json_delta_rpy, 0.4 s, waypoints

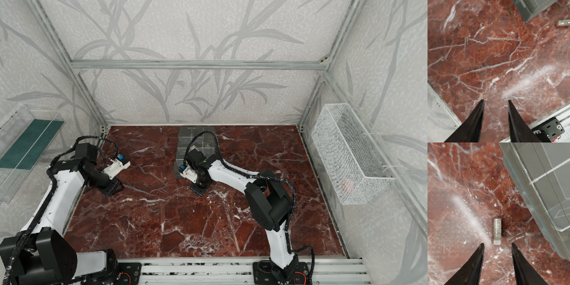R 311 1 52, 14 22 -96, 85 -53 0, 41. L 276 312 149, 30 -19 -94, -57 -82 -1, 35. Camera -118 -62 888, 64 0 -77, 0 -100 0

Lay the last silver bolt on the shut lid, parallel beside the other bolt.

{"right": {"position": {"x": 4.2, "y": 3.4, "z": 2.4}, "rotation": {"roll": 0.5, "pitch": -0.7, "yaw": -0.2}}, "left": {"position": {"x": -5.1, "y": -4.3, "z": 3.7}, "rotation": {"roll": -1.0, "pitch": 0.0, "yaw": -0.5}}}
